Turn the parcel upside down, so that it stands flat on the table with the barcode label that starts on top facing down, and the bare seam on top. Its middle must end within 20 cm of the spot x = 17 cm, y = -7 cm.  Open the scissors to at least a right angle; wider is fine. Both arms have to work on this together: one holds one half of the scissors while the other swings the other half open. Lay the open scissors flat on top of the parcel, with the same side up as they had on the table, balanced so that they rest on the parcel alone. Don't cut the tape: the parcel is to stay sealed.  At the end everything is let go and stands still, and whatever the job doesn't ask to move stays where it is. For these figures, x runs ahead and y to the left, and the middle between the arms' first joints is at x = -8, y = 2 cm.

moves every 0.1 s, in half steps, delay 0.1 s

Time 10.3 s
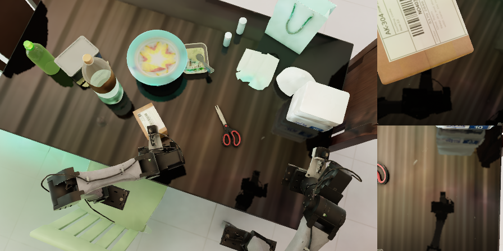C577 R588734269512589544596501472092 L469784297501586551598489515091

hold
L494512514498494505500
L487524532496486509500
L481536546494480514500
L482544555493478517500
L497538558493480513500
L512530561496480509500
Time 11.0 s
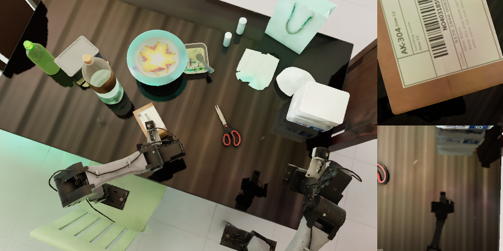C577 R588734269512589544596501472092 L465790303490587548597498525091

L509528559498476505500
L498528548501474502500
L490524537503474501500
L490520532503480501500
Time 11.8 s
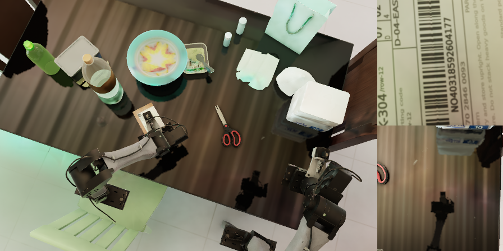C577 R588734269512589544596501472092 L462797314479587545590500543091

L493518522499490503500
L492520520499492503500
L495516516499494503500
L499512514512496510500
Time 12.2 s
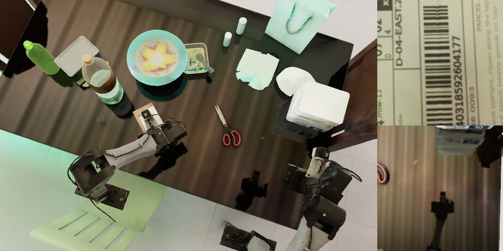C577 R588734269512589544596501472092 L461798316478587544588499547091

L497510511523496517500
L496510509531496524500
L494510506537498528500
L490510507540498529500
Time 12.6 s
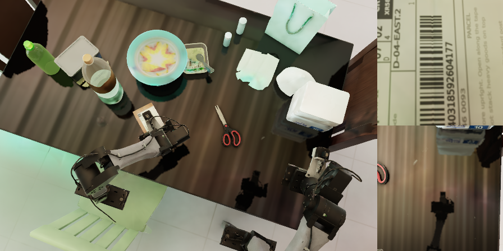C577 R588734269512589544596501472092 L462798317472580553588499548091

L490506510542496528500
L490504510543496529500
L488500511545496528500
L487498509545496530500
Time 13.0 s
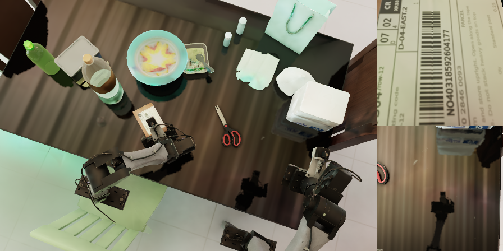C577 R588734269512589544596501472092 L462799317464565567588499548091

L489496508545496530500
L490494507533498523500
L492490506521498518500
L495484507511500512500
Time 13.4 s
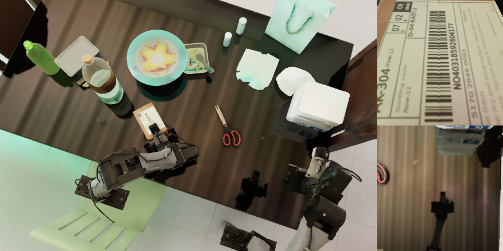C577 R588734269512589544596501472092 L461800317458548577587498549091

L494490506505500513500
L495494503500500513500
L494496501499500514500
L493498499498500513500
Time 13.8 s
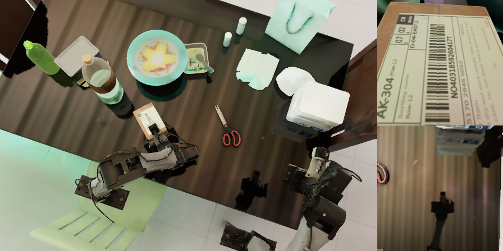C577 R588734269512589544596501472092 L461799318457544579587497549091

L493500499498500510500
L495500498499500507500
hold
hold
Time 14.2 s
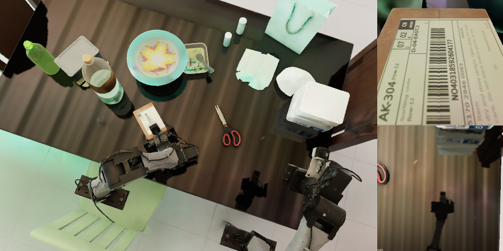C577 R588734269512589544596501472092 L460798318455542579587501549091

hold
hold
hold
L502502499499500498478
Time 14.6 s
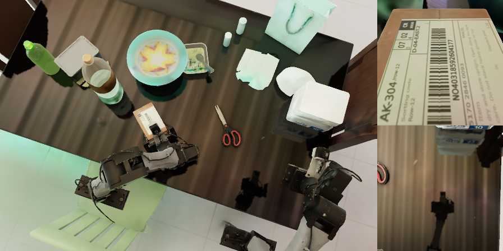C577 R588734269512589544596501472092 L460798318455542579587502549091

L502502499499500498478
L500502500499500498487
L502502499499500498491
L502502499499500498491
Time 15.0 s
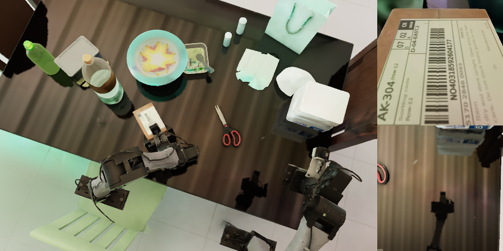C577 R588734269512589544596501472092 L460798318455542579587502549080

L500502500499500498491
L504466498486500491490
L504432495475500484490
L509422491463500477490
L510418490455502472490
L506434490451504476490
